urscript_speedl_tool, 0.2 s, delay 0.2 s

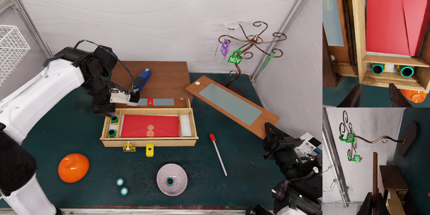R 361 470 287, -9 8 99, 6 100 -7, 6. L -165 505 371, 9 99 13, 4 13 -99, 40. Camera 688, 3 79 61, 100 -3 0

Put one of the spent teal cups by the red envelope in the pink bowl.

speedl(in_tool([0.000, 0.000, 0.000, 0.00, 0.00, 0.00]), a=5) # right
rq_move(255) # right
speedl(in_tool([0.001, 0.003, 0.000, 0.01, -0.01, -0.01]), a=5) # left
rq_move(144) # left
